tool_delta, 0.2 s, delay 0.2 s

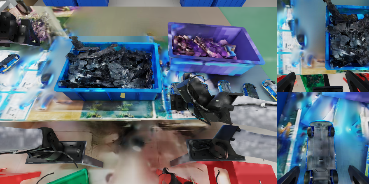R 203 517 302, -1 76 65, 100 -5 7, 87. L -361 258 349, 0 89 45, 100 0 1, 92. Camera 556, 1 84 54, 100 -1 0

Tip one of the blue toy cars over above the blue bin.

R510493530502508504495
